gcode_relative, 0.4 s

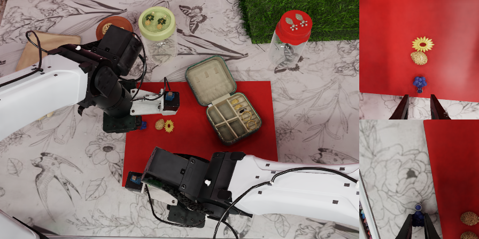R 116 45 29, 6 31 -95, 98 -18 1, 17. L 281 141 47, 6 -18 -98, -100 -4 -6, 29. Camera -1 4 720, 39 6 -92, 2 -100 -6

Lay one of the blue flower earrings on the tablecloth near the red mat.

T1 G91 G1 X-0.4 Y-0.1 Z0.1 A0.0 B0.0 C0.0 S15.2
T2 G91 G1 X-0.4 Y0.1 Z-0.1 A-0.2 B0.4 C0.2 S29.6
